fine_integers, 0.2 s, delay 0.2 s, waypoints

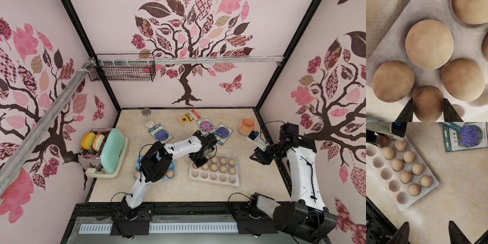R 211 -307 221, 33 34 -88, 70 -71 -1, 49. L 244 -36 50, -1 1 -100, -82 -57 0, 38. Camera -131 43 888, 64 0 -77, -1 -100 -1
21079,-30739,22113,-26550,-10910,-6638,4913,24386,-3577,5035,-27729,14612,182,3788

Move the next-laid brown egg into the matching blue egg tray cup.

21116,-30802,22149,-26613,-10949,-6679,4856,24386,-3577,11035,-28207,14864,-1844,3320
